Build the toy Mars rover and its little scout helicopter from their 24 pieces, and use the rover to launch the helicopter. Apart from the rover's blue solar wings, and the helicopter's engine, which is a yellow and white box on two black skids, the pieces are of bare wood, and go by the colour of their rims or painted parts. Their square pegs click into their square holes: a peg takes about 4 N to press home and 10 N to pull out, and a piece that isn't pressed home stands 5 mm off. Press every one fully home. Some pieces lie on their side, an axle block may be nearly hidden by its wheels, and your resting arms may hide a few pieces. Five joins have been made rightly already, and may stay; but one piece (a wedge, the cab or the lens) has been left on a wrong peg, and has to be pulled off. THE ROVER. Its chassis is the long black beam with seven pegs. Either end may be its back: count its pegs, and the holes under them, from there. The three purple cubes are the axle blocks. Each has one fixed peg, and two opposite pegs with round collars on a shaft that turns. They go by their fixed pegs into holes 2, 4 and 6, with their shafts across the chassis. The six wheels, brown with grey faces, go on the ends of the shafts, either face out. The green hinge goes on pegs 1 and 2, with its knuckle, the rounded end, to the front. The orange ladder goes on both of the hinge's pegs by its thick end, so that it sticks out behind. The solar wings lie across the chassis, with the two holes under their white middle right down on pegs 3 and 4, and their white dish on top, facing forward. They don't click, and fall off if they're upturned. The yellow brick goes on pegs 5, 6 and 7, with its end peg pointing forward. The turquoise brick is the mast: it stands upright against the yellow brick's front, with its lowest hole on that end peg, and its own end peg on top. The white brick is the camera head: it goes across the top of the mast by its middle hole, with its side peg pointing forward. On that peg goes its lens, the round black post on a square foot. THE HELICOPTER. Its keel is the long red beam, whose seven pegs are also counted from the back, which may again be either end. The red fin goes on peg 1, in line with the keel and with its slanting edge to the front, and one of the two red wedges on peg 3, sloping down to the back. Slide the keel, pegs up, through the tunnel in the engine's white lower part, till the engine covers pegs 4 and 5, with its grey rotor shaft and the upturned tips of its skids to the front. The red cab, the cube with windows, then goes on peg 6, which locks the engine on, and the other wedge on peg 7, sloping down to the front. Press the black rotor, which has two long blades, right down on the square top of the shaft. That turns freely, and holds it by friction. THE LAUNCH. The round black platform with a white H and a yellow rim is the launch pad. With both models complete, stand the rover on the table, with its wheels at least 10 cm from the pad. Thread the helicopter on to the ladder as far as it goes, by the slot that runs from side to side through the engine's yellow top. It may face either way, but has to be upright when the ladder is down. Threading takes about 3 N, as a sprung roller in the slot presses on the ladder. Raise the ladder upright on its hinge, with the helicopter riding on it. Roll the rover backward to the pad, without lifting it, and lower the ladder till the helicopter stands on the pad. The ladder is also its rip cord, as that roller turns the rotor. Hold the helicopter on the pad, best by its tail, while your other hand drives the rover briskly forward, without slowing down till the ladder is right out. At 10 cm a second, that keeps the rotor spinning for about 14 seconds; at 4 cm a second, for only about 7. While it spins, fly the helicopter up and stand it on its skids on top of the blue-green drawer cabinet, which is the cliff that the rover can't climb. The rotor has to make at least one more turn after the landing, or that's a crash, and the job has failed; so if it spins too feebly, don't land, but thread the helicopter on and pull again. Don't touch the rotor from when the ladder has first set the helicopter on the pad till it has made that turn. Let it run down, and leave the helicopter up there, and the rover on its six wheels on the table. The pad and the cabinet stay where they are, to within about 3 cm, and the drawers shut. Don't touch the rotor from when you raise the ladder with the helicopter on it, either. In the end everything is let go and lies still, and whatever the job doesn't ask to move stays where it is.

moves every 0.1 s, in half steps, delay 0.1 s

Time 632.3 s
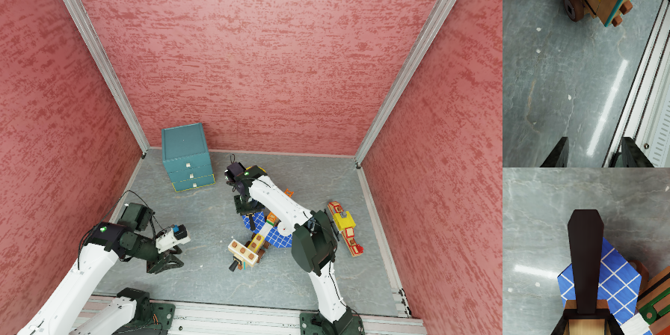C551 R503696355500599511598498520030 L447684307560580502533478408044

R557448514512496508490
R559450514512494508490
R574456508509494507490
R556456512511496506490
R558456512511496506490
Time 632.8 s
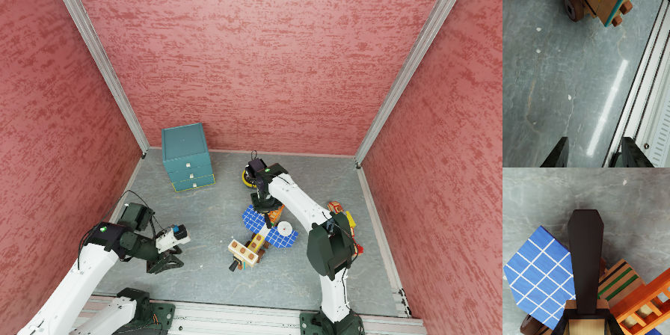C551 R516693356499599511598498519030 L447684307560580502533478408044

R560458511511494506490
R573460506511494506490
R557460508511496506490
R557460510513496506490
R559462509513494506490
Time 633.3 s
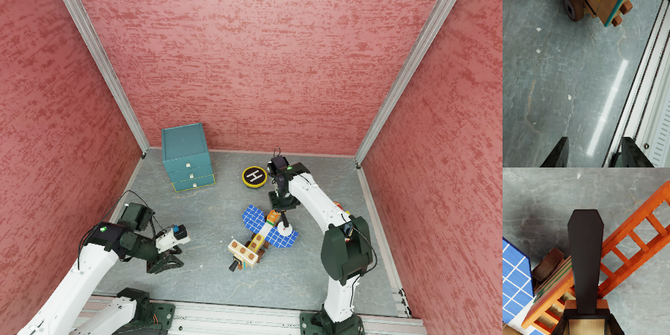C551 R532692357499599512598499518030 L447684307560580502533478408044

R573466506510494505490
R559464507510496505490
R559464507512494504490
R561468502512492504490
R573470500510492505490
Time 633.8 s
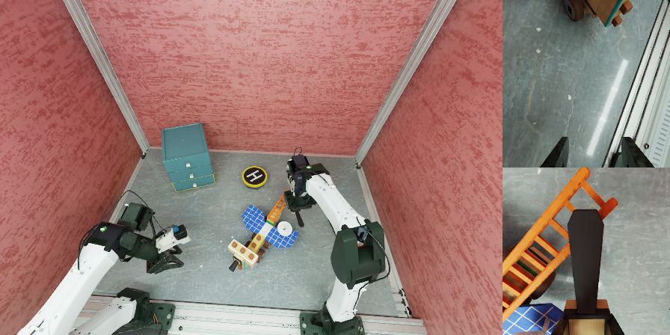C551 R546692356498599512598499519030 L447684307560580502533478408044

R558466505510496505490
R558468505512494504490
R558472501511492502490
R571474496511492502490
R556470502511494502490
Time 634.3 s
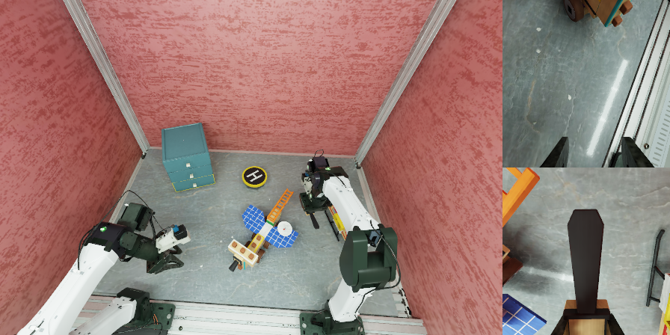C551 R559693355498599511598500519030 L447684307560580502533478408044

R556472502511494502490
R559474498511492502490
R566476494511492502490
R558474495511494502490
R543474494511492502490
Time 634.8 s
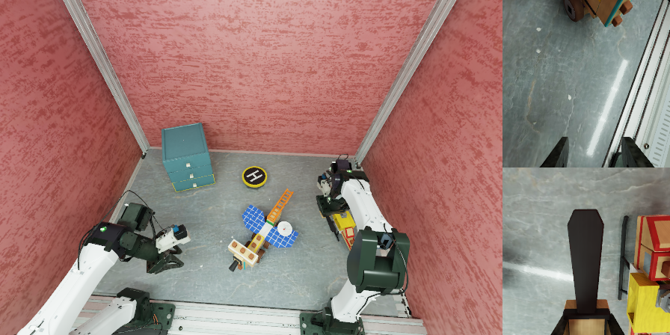C551 R576694353498599511599500517030 L447684307560580502533478408044

R530476495511492502490
R527478492511492502490
R528476494511496502490
R523474498513496501490
R518474502513496501490
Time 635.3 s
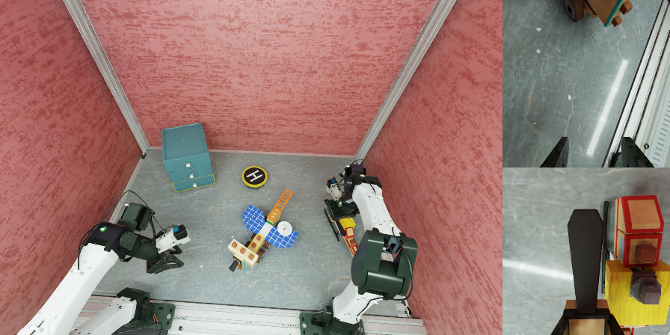C551 R581696350497599511598501519030 L447684307560580502533478408044

R513474501511496502490
R513472501511496500490
R513472501511496500490
R513474501511498500490
R508472503511498500490
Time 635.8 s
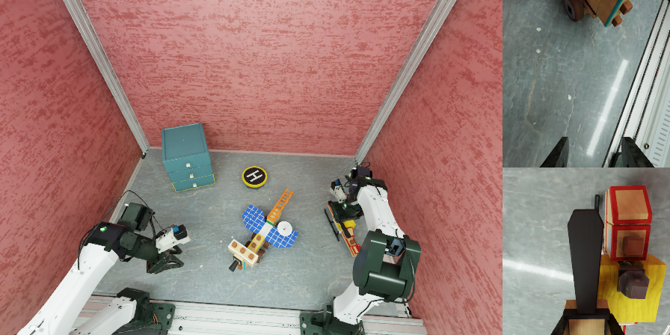C551 R585697349497599512598501520030 L447684307560580502533478408044

R504470505511498500490
R498470507511498502490
R498470507511498502490
R498470507511500500490
R498468507511500500490
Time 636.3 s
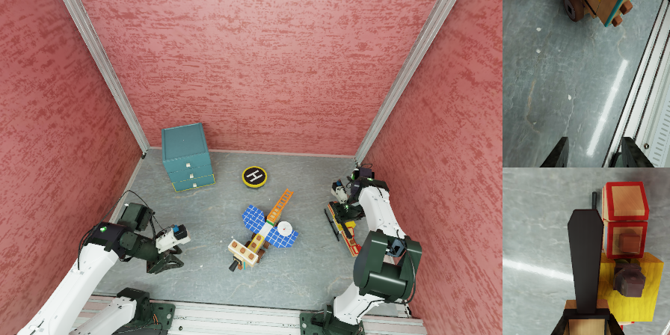C551 R586697348496599512598501521030 L447684307560580502533478408044

R498472507509500501490
R500480506507500502490
R500488506
R502492506
R500494504
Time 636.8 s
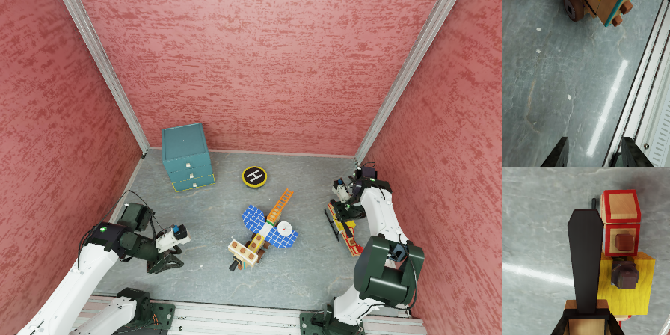C551 R586694349496599516598501521030 L447684307560580502533478408044

R501496502
hold
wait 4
R511502513
R521504522500504500490
R525508527
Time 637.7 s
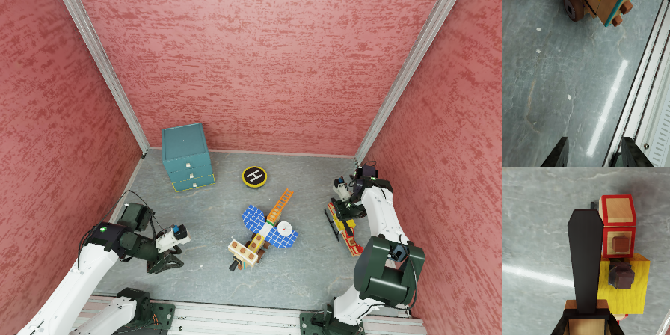C551 R587691351497598519598500521030 L447684307560580502533478408044

R518520519496504500490
R513528512492502501490
R511524513494502502490
R515522516496504501490
R517522515496504501490
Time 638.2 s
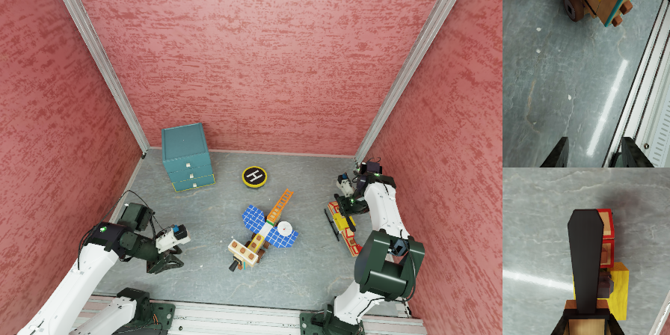C551 R590692353497598519598500519030 L447684307560580502533478408044

R515522516494504502490
R515522518
R512522515
R507522506
R503522501
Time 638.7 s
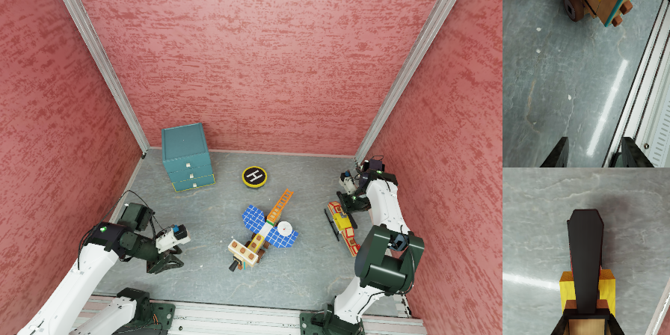C551 R593692356497598519599499517030 L447684307560580502533478408044

R500520500
R500520500
R500518500
R500510500
hold
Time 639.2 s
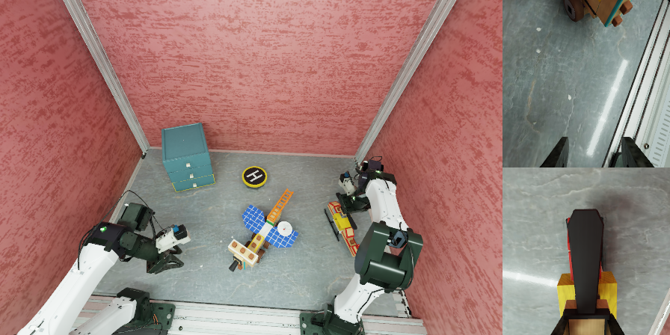C551 R593694356497599517599501517030 L447684307560580502533478408044

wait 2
R502502499
R503504497500502500490
R501506497
R501508497
R499508498
R499508498
R499508498
R499508496
R499508496
R499508496
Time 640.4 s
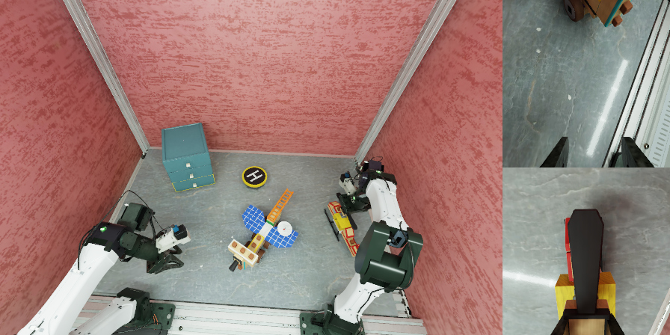C551 R593695356497599517599501516030 L447684307560580502533478408044

R499504496
hold
R499502498
R499502498
hold
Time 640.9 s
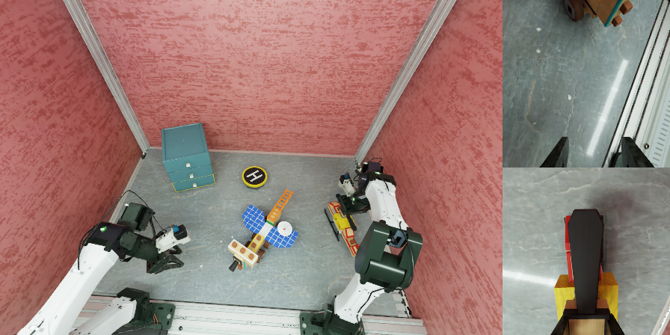C551 R593696356496599516599501516030 L447684307560580502533478408044

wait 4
R500498500
R500500500
R500500500
R500502500
R500502500
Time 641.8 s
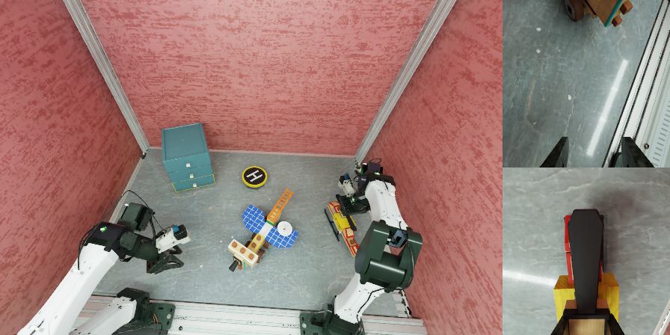C551 R593697356496599516599501516030 L447684307560580502533478408044

R499504498
hold
hold
hold
hold
